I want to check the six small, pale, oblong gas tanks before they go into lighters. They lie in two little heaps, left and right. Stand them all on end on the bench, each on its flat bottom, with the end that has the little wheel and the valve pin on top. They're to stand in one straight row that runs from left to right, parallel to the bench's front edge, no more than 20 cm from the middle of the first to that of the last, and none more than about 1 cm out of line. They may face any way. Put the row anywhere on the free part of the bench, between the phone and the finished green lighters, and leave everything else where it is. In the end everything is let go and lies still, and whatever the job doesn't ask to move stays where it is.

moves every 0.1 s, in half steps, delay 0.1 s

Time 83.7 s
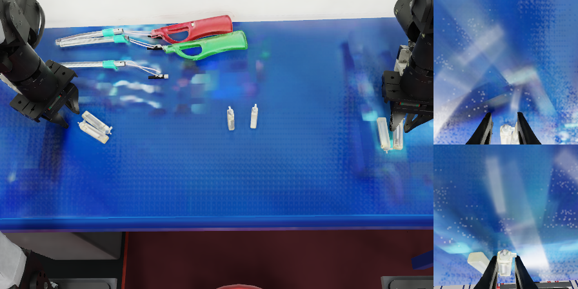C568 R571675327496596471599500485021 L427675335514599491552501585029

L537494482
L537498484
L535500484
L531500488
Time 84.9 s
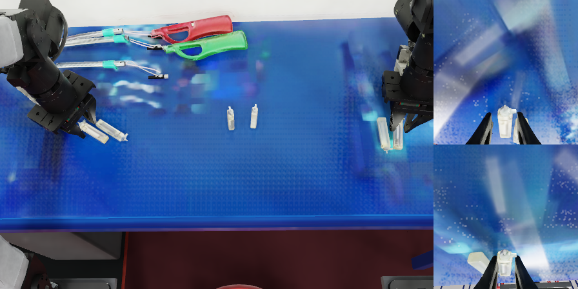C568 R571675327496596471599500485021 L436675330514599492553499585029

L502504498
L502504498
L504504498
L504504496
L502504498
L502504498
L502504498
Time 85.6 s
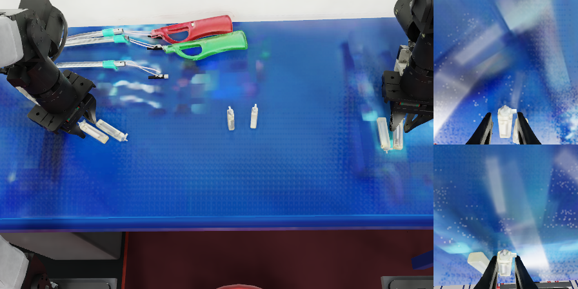C568 R571675327496596471599500485021 L436675330514599492552499585029

L504504498
L502504498
L504504498
L502504498
L502504498
R498502502500502500479 L502504498498500500471
R498502502500502500479 L502504498498500500471
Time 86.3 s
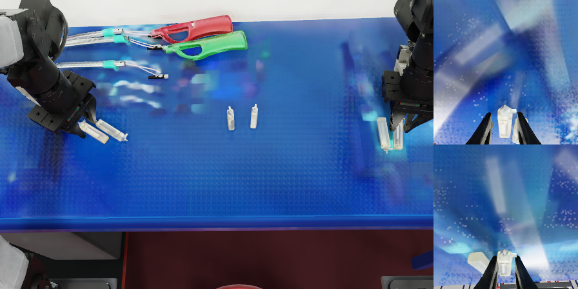C568 R571675327496596471599500485017 L436675330514599492552500586021

R500502502500500500488 L502504498498500500487
R500502502500500500488 L502504498498500500487
R500502502500500500488 L502504498498500500487
R500486502 L502484498
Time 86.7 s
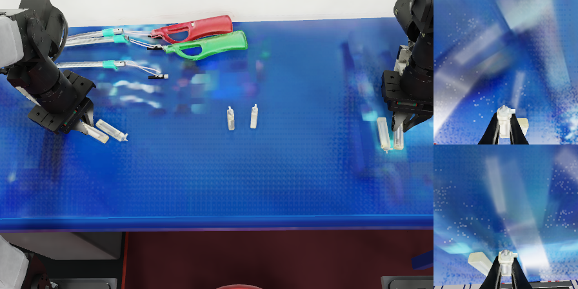C568 R571675327496596471599500484013 L436675330514599492552500586013

R500470502 L502464498
R486444503508496508490 L520438499510514493490
R472420502515492515490 L540420502523526485490
R448412497530482530490 L564420502544546474490
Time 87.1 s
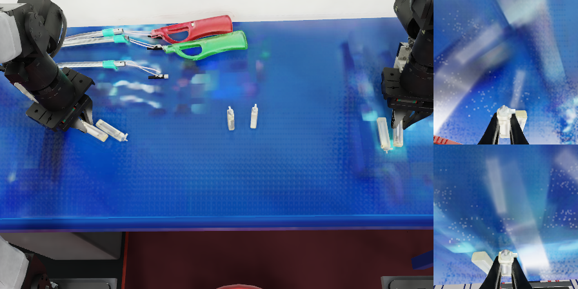C568 R571674329495596472599501484013 L437672330515599492553498585013

R428406500547472545490 L576430502556560465490
R414418499557460553490 L580452501562570464490
R410436505563454556490 L579464513570576464490
R409448513567450556490 L581466523578578466490
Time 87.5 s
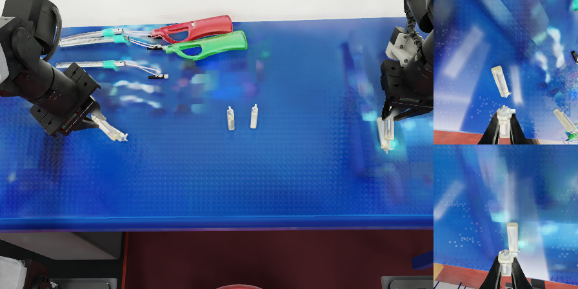C568 R562664328479597489598521497013 L447662327530595509571472565013

R409452519571448556490 L582462529586580467490
R408448525577444557490 L582456533590580469490
R408444527581444555490 L582452535596580469490
R408442529583442553490 L582450535600580472490
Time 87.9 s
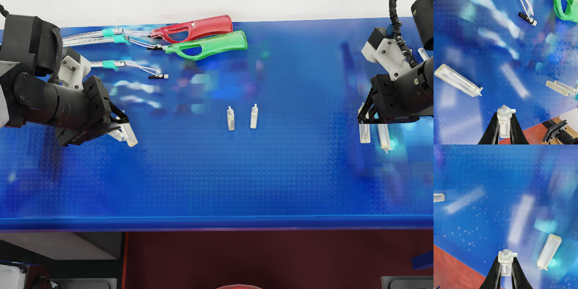C568 R552663326456590507588541525013 L457661326550584523580445524013

R408438529585440553490 L582450533602578472490
R408436529589440551490 L582446533608578474490
R408434527591440549490 L582442531610576474490
R408430525591440547490 L584442529614574475490
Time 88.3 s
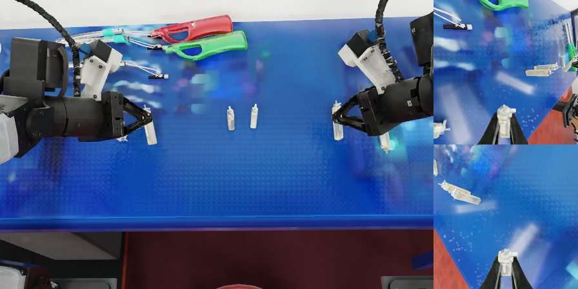C568 R541662327435573519568546558013 L467659327569565531572436474013

R410426525593442547490 L585444525614572477490
R415432521590444543490 L585448519616570477490
R419444513584448541490 L583446517618568475490
R423448512580452537490 L581448515618564475490
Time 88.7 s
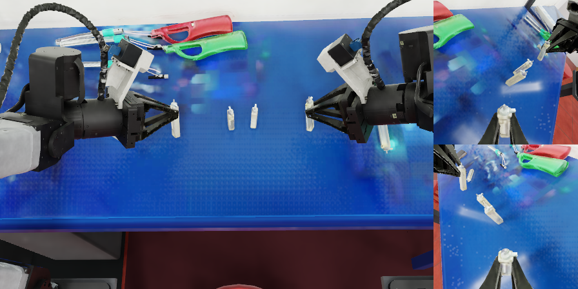C568 R529660330417552522542532585013 L479658329585545529550451429013

R427450510578454535490 L580452511618560475490
R443464509565466528490 L562466508595546477490
R458476506551476523490 L546480505575532482490
R474484502537484516490 L526484507555518485490
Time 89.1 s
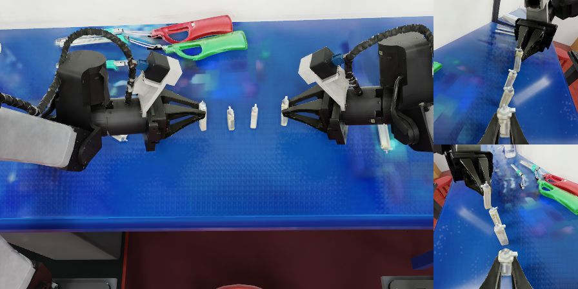C568 R521662331409537517524514596013 L489660330594528520526479406013

R482488501529488514490 L516488505543512488490
R486478499523490511490 L510482505533508490490
R488472497520492509490 L508478500527508492490
R490466495518492507490 L506476498522508493490
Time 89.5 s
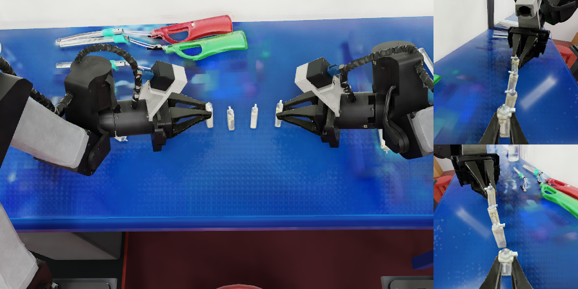C568 R519665332407533517521508597013 L491661331595522520522490403013

R490468495516492507490 L504480496518508495490
R490468495514492507490 L504484494516506495490
R490468495514492507490 L504484496516506495490
R490470495514494507490 L504484496516506495490
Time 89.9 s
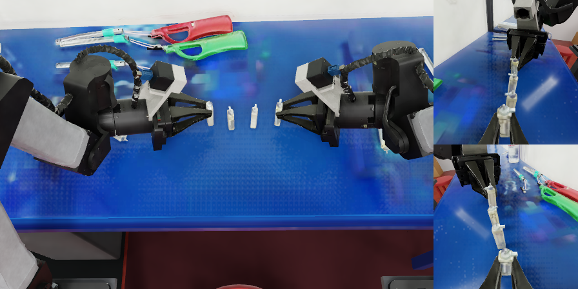C568 R519664332407532517520507598013 L491661331596521519521492403013

R490470495514494507490 L504486496514506497490
R492470496514494505490 L504486494514506497490
R492472494512494505490 L504486494514506497490
R492474494512494505490 L504486494512506497490
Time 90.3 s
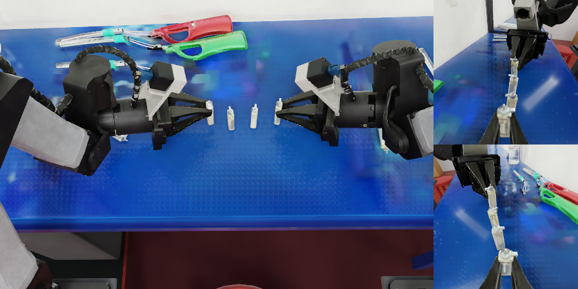C568 R519664332407531517520506598013 L491660331596521520521493403013

R492474494512494505490 L504486494512506497490
R492474494512494505490 L504486494512506497490
R492474494512494505490 L504486494512506497490
R492474494512494505490 L504486494512506497490
R492474494510494505490 L504486494512506497490
R494474498510496505490 L504488496512504497490
R496478500508498504490 L502488498510504497490
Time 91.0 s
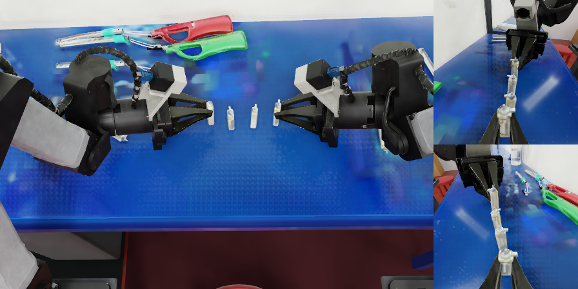C568 R518663331406530516518505598013 L492660331596520519520495402013

R498484500506498502490 L500492498506502496490
R500488500 L500496498
R498488500
R500488500
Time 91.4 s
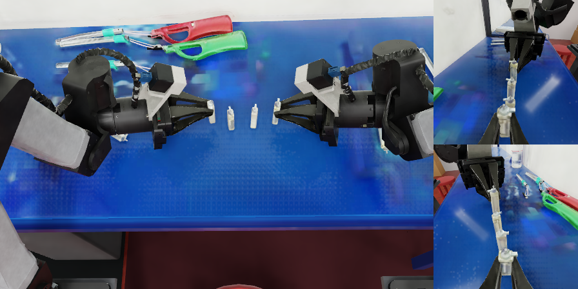C568 R518662331406529516518503598013 L492659331597518518519498402013

R500488502
R500488502
R500488502
R500488502
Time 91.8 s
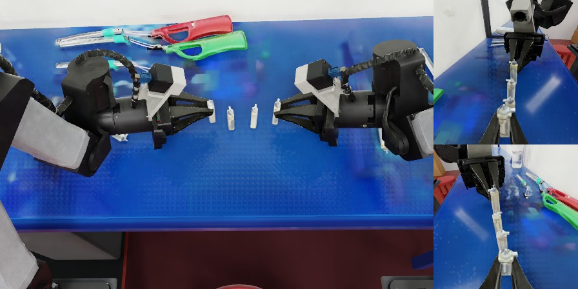C568 R518662331406529516517503598013 L492658331597518518519499402013

R500488502
R500490502
R500494500
hold
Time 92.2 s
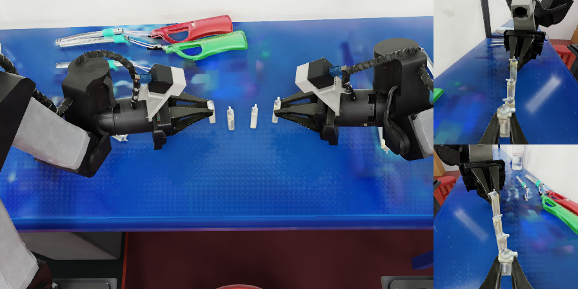C568 R518661331405528516517501599013 L492659331597518518519499402013

hold
hold
R500508502 L498510500
R500514502 L498518498500500502490
R500522502 L500524498
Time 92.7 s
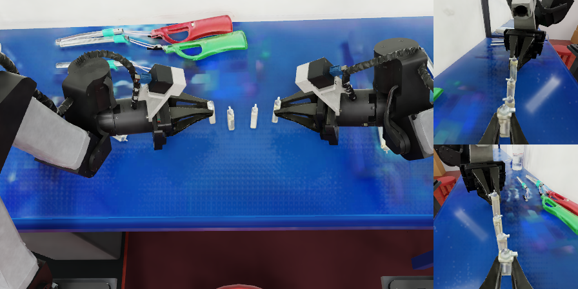C568 R518661331405529516517502599013 L492659331597518518519498402013

R500532502 L500524500
R500538500 L500520502
R500538500 L500518504
R500532500 L500512504506500500490
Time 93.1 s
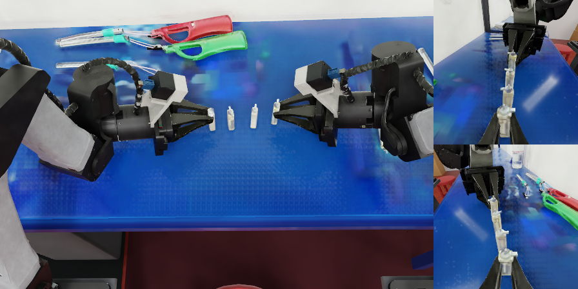C568 R518663331406529516517502599013 L492664330597519517519495402013

R500530498 L502510504508500500490
R500528498 L502508504506500500490
R502528498 L500512504
R502522498 L500512504
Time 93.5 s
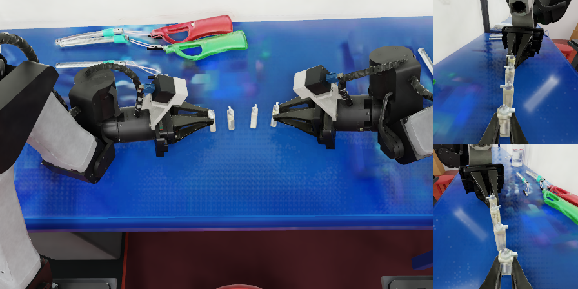C568 R518666331405528516517501599013 L492665330597518517518497402013

R502518496 L500512504
R502510496 L500502506
R502502496 L500494508500498502490
R502504496 L500496506
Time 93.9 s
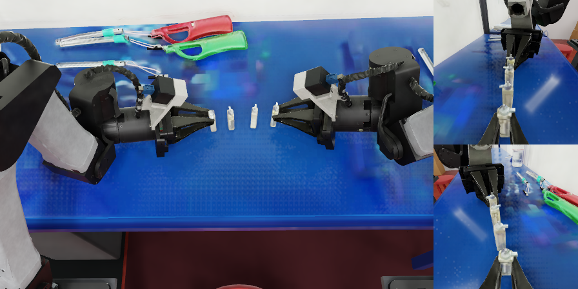C568 R517666332405528516517501599013 L492665330597517517518498402013

R502504496 L500496506
R502504498 L500496506
R502504498 L500496506
R502504498 L500496506
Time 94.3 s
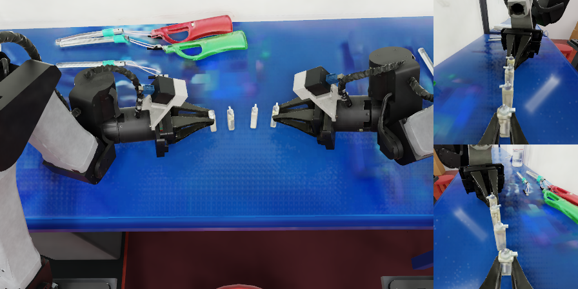C568 R518666331405528516517501599013 L492665330597517517518498402013

R502504498 L500496506
R502504498 L500496506
R502504498 L500496506
R502504498 L500496506
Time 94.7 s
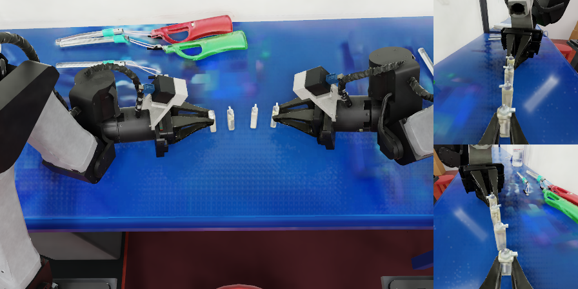C568 R518666331405528516517501599013 L492665330597518517518497402013

R502504498 L500496506
R502504498 L500496506
R502504498 L500496506
L502496506
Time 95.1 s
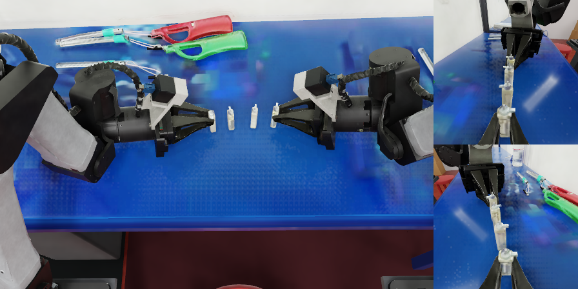C568 R518666331405528516517501599013 L492665330597518517517497402013

R500504498498500498540 L502496506504498500540
R500502500498502500540 L502496504504498500540
R500502500500502500529 L500496504504498498529
L500494504
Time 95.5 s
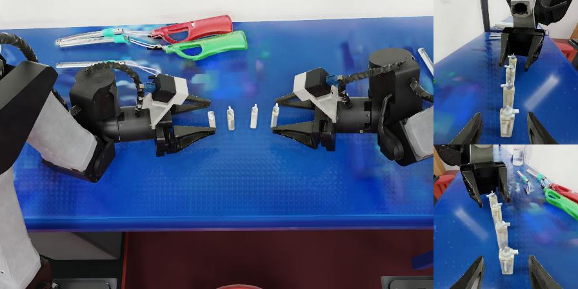C568 R518667331405529515517502599052 L492666330597519517518497402052

R500498506 L500494502
R498496508 L500494502
R498496508 L502494502
R508488504 L486486499
R518482503 L472478496
R532470500 L456468491506498502500
